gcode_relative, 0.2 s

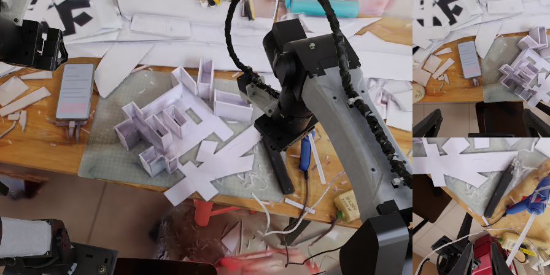R 252 -131 183, 2 3 -100, 76 -66 -1, 22. L 282 293 304, 45 -2 -89, -1 -100 2, 93. Camera -83 -58 829, 44 8 -89, 18 -98 0

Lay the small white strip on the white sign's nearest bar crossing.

T1 G91 G1 X-6.5 Y4.5 Z-22.8 A-3.5 B2.7 C6.3 S18.9
